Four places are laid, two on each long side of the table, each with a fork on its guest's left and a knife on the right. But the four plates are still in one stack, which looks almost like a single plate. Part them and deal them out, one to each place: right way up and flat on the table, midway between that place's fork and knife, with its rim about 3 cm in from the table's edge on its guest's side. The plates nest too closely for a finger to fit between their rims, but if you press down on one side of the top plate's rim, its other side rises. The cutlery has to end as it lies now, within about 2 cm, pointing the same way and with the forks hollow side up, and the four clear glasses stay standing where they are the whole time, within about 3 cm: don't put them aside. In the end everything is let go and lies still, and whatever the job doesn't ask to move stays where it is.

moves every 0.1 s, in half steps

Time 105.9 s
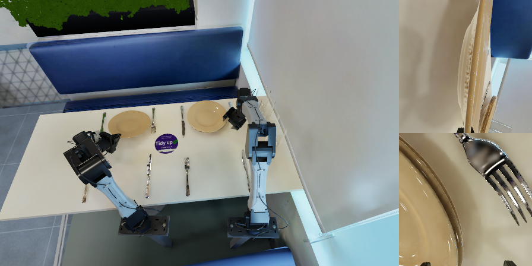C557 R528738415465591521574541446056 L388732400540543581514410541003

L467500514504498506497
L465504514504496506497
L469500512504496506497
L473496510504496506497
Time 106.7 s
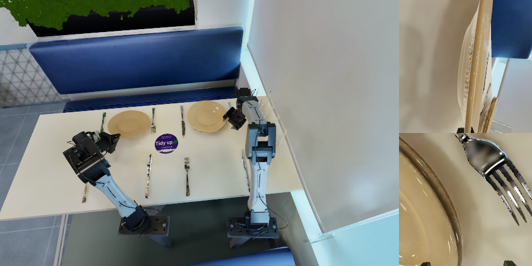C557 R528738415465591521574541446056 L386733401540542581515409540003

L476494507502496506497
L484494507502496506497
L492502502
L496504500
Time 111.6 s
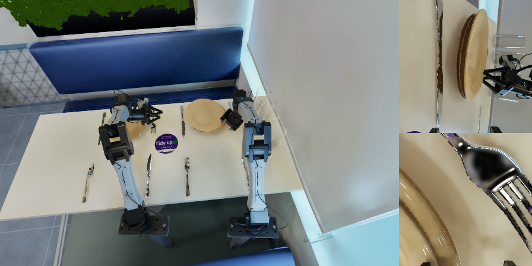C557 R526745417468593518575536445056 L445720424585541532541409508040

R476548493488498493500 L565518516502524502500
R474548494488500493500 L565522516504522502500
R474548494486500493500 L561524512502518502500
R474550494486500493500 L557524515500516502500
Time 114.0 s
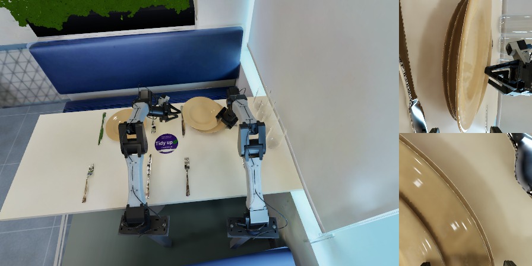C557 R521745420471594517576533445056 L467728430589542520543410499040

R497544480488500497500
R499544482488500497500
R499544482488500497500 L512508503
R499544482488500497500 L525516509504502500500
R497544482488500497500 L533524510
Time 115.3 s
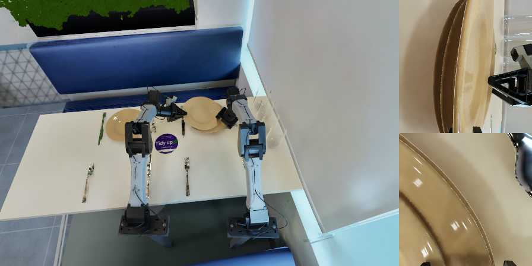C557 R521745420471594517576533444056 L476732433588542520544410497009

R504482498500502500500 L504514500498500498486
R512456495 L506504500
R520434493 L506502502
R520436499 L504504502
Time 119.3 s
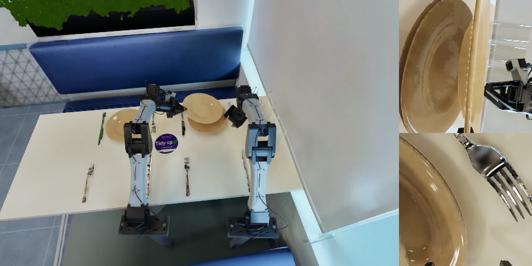C557 R529735416466592521574540446050 L477722433589541520540409509003

R500506500 L461506454498486502497
R500506498 L460504442492484500497
R500506498 L446492441492478500497
L440494437492476502497
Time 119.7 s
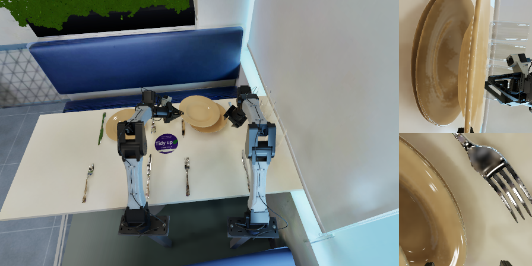C557 R529736416466592521574540446050 L472722425588540527539408509003

L435500426488472503497
L453506447488478503497
L453510447488478503497
L450514439490476503497
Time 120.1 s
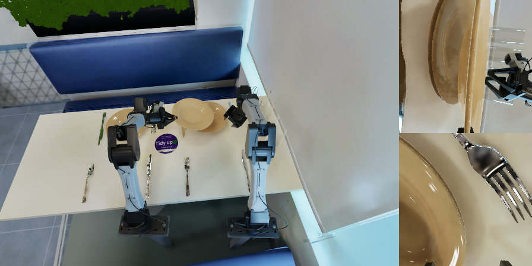C557 R529736416466592521574540446050 L464720417585540535538408513003

R500504500 L441516423488472501497
R500504500 L450510443490476501498
R502508500 L450510443490476501497
R502508500 L452516437490476503497
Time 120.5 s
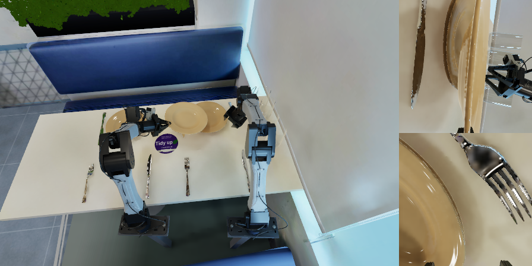C557 R529736416466592521574539445050 L456719407581539544536408517003

R502510500 L443518423488472501497
R502512500 L452518443490476503497
R502516498 L454518441490474503497
R502522498 L452520435490474503498
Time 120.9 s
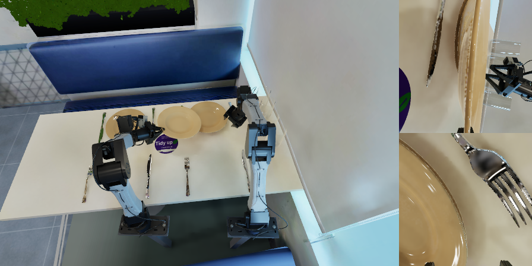C557 R529736417466592522574540446050 L449719398575540553534408521003

R504526496 L445522421488470501497
R504524494 L454520443490474501497
R504522492 L456520441492474500497
R504518492 L456524433490474501497
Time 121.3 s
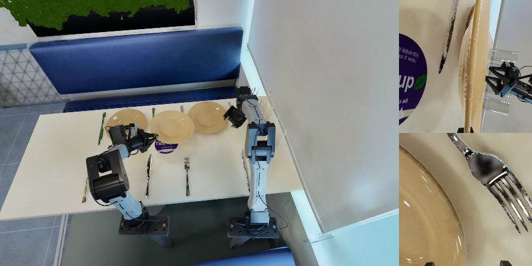C557 R529738417466592522574540446050 L441718388568539561531408525003

R504518492 L447526421488470499497
R504518492 L458524440490476501498
R504516492 L462526438490474501497
R504516492 L460530428488472499497
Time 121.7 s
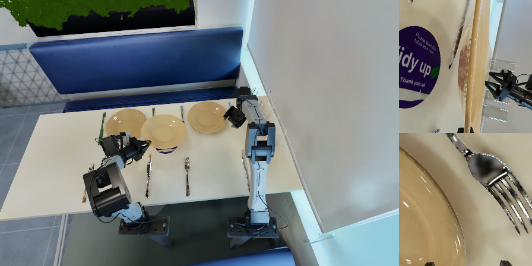C557 R529738417466592522574540446050 L434717378560539570528408528003

R504516492 L451530417488468499497
R504512494 L462528438490476499497
R504506496 L466528438492478498497
L466530428492476498497
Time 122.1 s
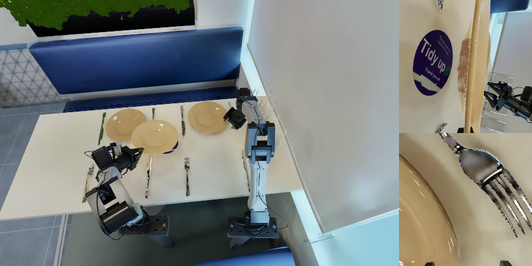C557 R529740416466592520574539445050 L426718368549540577522408534003

L461530414492472498498
L474524437496480500497
L474522439498482502497
L474524429496480498497
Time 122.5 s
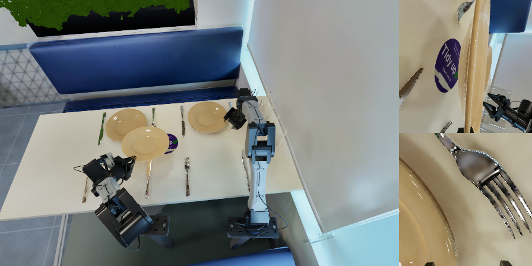C557 R529740416466592520574539445050 L418718358537541583516409538003

L467526418496476498497
L478522441500484504497
L479520443502486506497
L478520435502484502497
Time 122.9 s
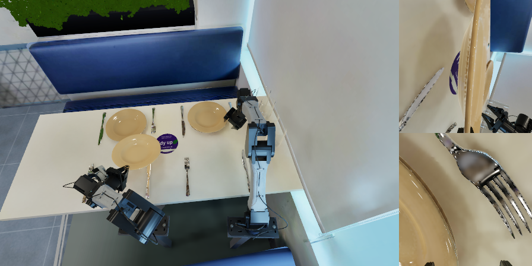C557 R529740416466592520574539445050 L412719346525543587508410542003

L468520426502480504497
L473512452505490512497
L465510458507496518497
L459512450507496514498
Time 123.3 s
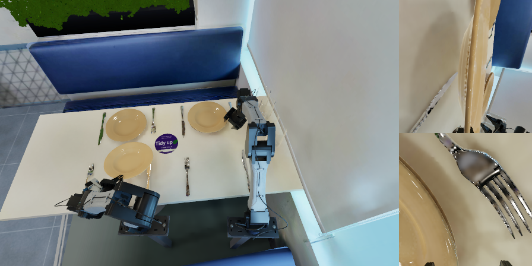C557 R529740416466592520574539445050 L406721336515543589501410544003

L452520439505492510497
L467518458505500516497
L472526464503506518497
L480532467501506510497
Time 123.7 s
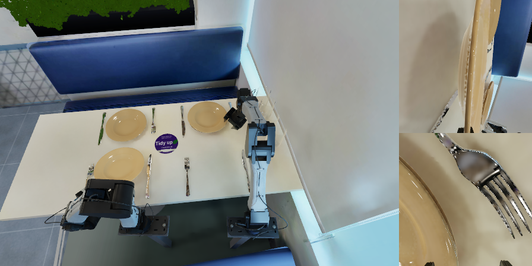C557 R529740416466592520574539445050 L397723329509542590503409542003

L480536465500504504497
L488532471
L495528476
L501528486500506496497
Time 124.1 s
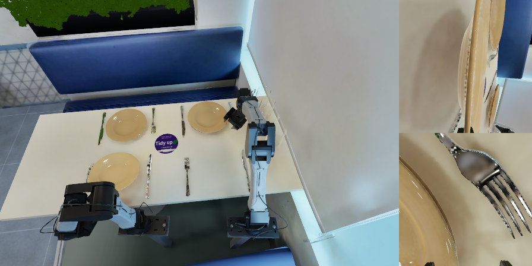C557 R529740416466592520574539445050 L392727324507542591507409541003

L506526492500504494497
L508526494500504492497
L506526494500502492497
L506528494500502492497
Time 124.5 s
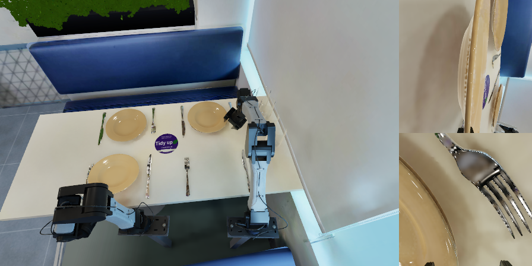C557 R529740416466592520574539445050 L391729323508542590509409541003

L506526494499502490497
L508522496499502490497
L512518495499500490497
L516514497499500490498
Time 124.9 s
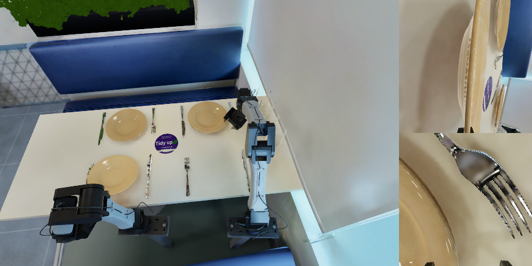C557 R529740416466592520574539445050 L390731323508542590509409541003

L516514497499500488497
L518514499499502488497
L518514499499502488497
L516510499499502490497
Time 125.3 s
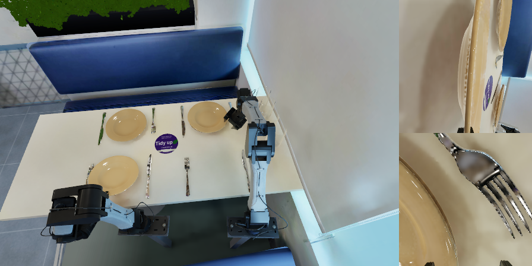C557 R529740416466592520574539445050 L390732323509542590507409542003

L514506499500500494498
L512504501
L512502501
L508502502
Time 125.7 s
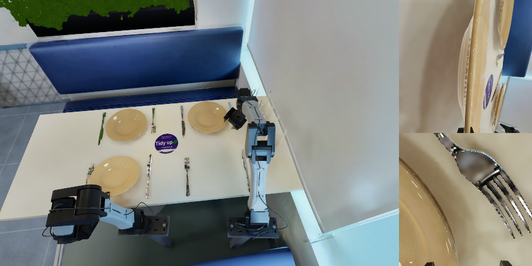C557 R529740416466592520574539445050 L391732323510543590506410542003

L504500502
L504500502
hold
hold
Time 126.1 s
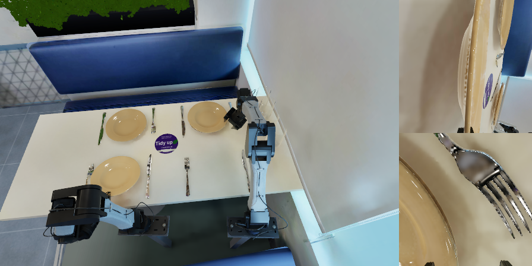C557 R529740416466592520574539445050 L392733323510542590505409542003

hold
hold
L500504500502500500509
L500512500
L500518496502500500514
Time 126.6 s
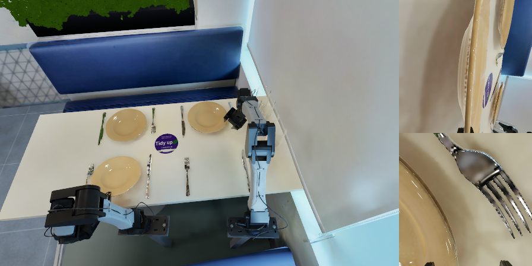C557 R529740416466592520574539445050 L392733323510542590504409541006

L500520494500500502510
L498522492498500502516
L499524490498502502510
L499524488498502502517
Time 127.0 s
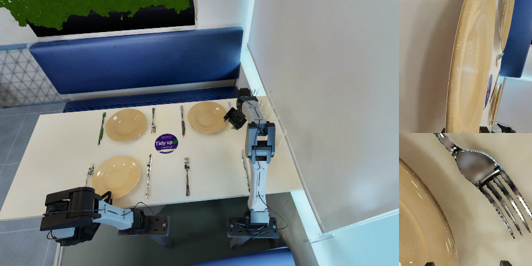C557 R529740416466592520574539445050 L392736322510540591502408540027

L499522488496504504511
L497516482496504506505
L496510474494504506500
L494498462494506504500
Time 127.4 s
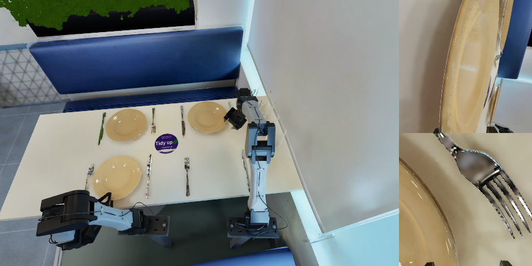C557 R529740416466592520574539445050 L392736320509538592500408538035

L491490454492508508500
L491474456491510513500
L498460462491514513500
L512458493491522515500
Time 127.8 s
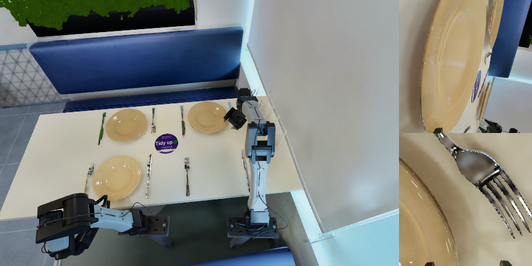C557 R529740416466592520574539445050 L392729315509536593497407536035

L521460521489528519500
L521476523489526515500
L528484536491526511500
L535488550494524506500
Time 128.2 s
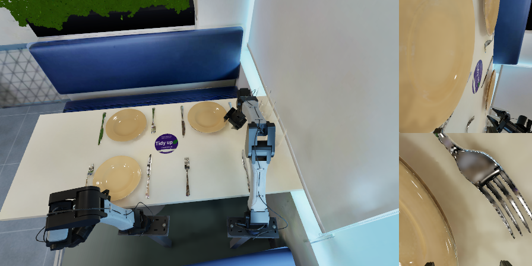C557 R529740416466592520574539445050 L396724321518539590509408538035

L544486567496526502500
L529490546496516500500
L527492548496514498506
L531492556496516498506
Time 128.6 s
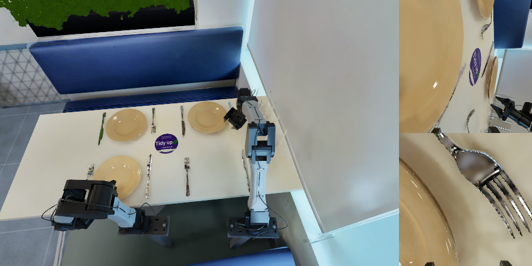C557 R529740416466592520574539445050 L402722331528539587517408536039

L542488572496522496500
L531488552496514494500
R500506500 L531490552495510490500
R502510500 L536496560496514492500
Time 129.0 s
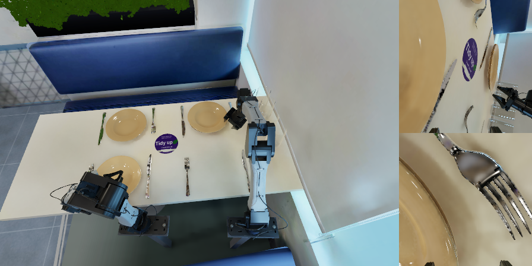C557 R529741416466592521574539445050 L408721341538540584525409532040

R504514498 L544494571493518490500
R504512498 L535494550491510487500
R502514500 L535496550489508485500
R502514500 L536502558491512489500
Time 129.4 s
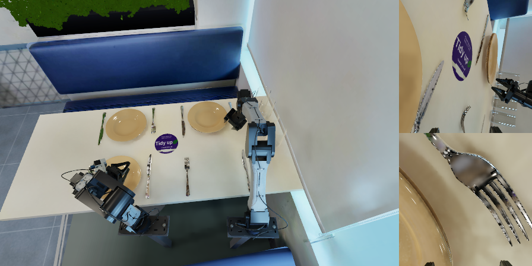C557 R529742416466592521574540445050 L414721352547539579529408528040

R502520498 L544500569491518490500
R502518496 L535500548487510489500
R502518496496500498500 L533504550487510489500
R502518496 L530506562490512495500
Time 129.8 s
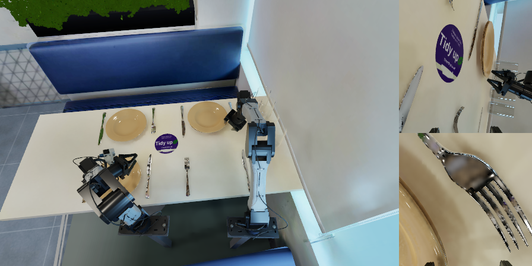C557 R530744416466592521574540445050 L421720362556538574530408524040

R502522496 L536508574490518497500
R502522496 L520504559488510497500
R502524494494500498500 L514500565492510502500
R502526494494500496500 L517500575494512506500
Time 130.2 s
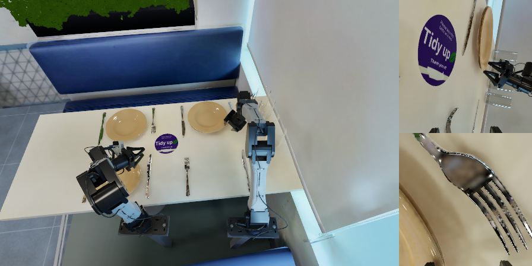C557 R530744415466592521574540445050 L428721371566537566529407523040

R504532492492500496500 L525500589496518508500
R504534492492500496500 L516502571496512508500
R501538490492500496500 L514502571498510508500
R501542488490500497500 L519502579501512510500
